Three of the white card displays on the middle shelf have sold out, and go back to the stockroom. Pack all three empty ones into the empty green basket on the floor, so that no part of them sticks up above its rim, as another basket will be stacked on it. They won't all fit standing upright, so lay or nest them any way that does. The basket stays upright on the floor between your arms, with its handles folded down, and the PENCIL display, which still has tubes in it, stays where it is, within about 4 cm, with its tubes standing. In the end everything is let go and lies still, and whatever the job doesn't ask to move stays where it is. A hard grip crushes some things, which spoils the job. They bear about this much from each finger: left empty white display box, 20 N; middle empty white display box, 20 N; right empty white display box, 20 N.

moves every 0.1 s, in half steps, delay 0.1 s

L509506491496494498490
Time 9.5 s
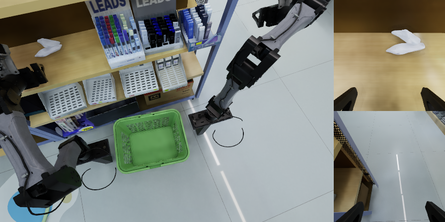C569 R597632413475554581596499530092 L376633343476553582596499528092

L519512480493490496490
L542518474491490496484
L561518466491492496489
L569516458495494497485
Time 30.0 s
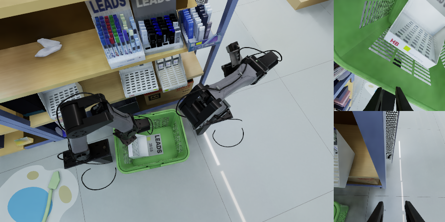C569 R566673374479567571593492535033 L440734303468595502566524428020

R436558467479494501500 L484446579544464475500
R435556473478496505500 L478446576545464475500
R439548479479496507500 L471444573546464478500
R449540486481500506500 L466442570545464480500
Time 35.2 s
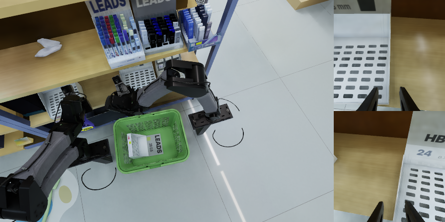C569 R442694357461548579589498545033 L394694341469557576592499538031

R499486533508516506500
R498486526508514506500
R501488521509512504500
R502490519510512503500
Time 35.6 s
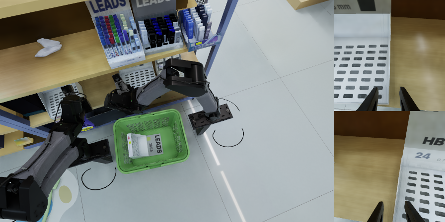C569 R442694359463548579590499543033 L394694341469557576592499538031

R503490517510512503500
R503490517509512504500
R505490516507510504500
R505492513505506503500
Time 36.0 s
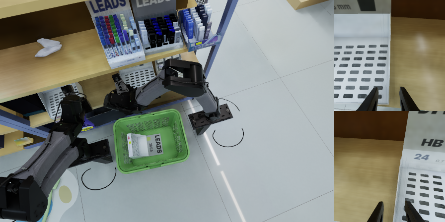C569 R442694360464546581591498541033 L394694341469557576592499538031

R503494508
R498496504
hold
hold
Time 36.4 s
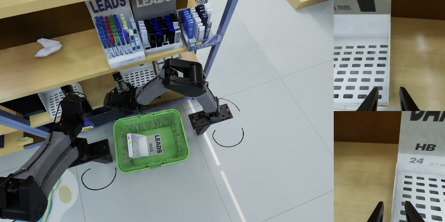C569 R443693361466544583592499538033 L394694342469557576592499538031

hold
R493506510500502500500 L500490513508500502500
R489512523499506497500 L497480530517502502500
R485516535499510497500 L491478540523502502500
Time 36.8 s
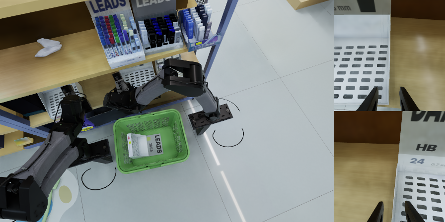C569 R442693362466544583593499538033 L394693342469556577592499538031

R489518541499512497500 L489482546523500502500
R495518538499510497500 L490490544521502503500
R499520533500510496500 L491496540520504505500
R502518528498508495500 L489498537520504505500
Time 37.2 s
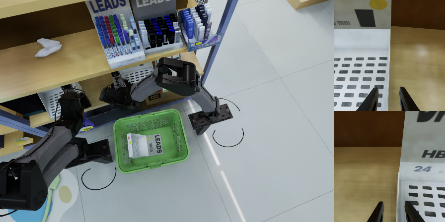C569 R439695368471543585595500532033 L391692348467551579592498539031

R499516524500508496500 L491502531518504504500
R503514521498506495491 L494502526516504503500
R504516520498506495491 L496500522516504503500
R507514512499504493495 L497498514513504504500
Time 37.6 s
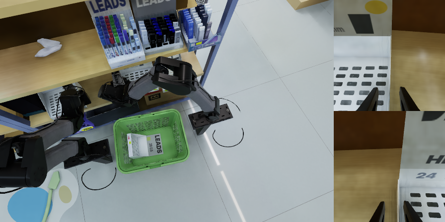C569 R437696373474543587596501529027 L389694353466548581592499539031

R508514511499504493492 L497500510512502503490
R506514510499504493492 L496502507510502503490
R507512508498504495500 L497508501508502502494
R508512506498502495500 L498512499504502502494
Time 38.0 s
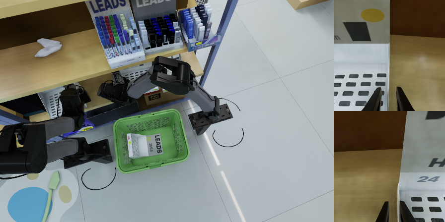C569 R436697375475543587596501527017 L388694356466545583592499539022

R511510501499502493500 L500514496502502501494
R509510500499500493500 L500518491
R510510498499500493500 L500514491
R510510498497500492500 L503510490
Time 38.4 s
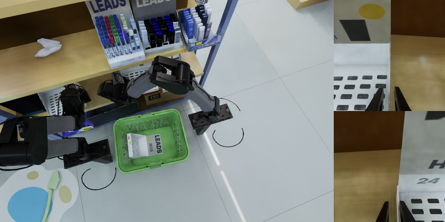C569 R437697375476542587597501526017 L387695357465544583592500539017

R510510498499500493500 L503508490
R507508499 L503510488
R504504500 L503512488
R503504499 L503512488
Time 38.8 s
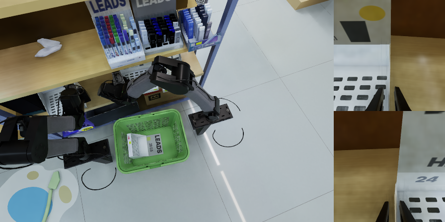C569 R437698375477543587597499526017 L387695357466543583592500538017

L502506492
hold
hold
hold
